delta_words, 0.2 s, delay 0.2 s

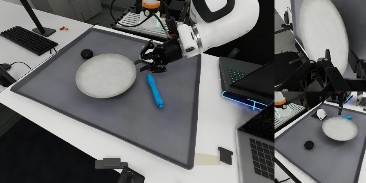R 16 311 339, -82 57 5, 55 82 -17, 38. Camera 421, 1 83 56, 100 -2 0

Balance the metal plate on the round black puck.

R right 14 down 15 near 12 tipaway 6 ccw 3 tipleft 1 close 1
